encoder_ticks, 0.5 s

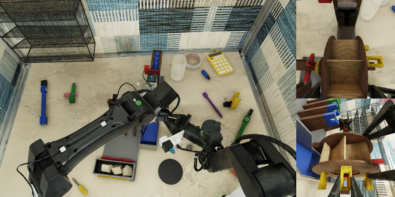R joints 14 98 18 73 -38 -83, 329 -119 121, 62 78 -11, 22 -4 97, 17. L joints -54 122 116 -59 -23 -39, 351 -66 167, 52 -9 -85, -17 -99 0, 80. Camera 19 -46 827, 49 -2 -87, -5 -100 -1
2204,3159,2249,2881,1618,1104,17,1430,3432,3366,1372,1791,1601,80

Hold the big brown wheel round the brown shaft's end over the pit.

2205,3159,2249,2880,1621,1104,0,1431,3435,3369,1372,1791,1602,38
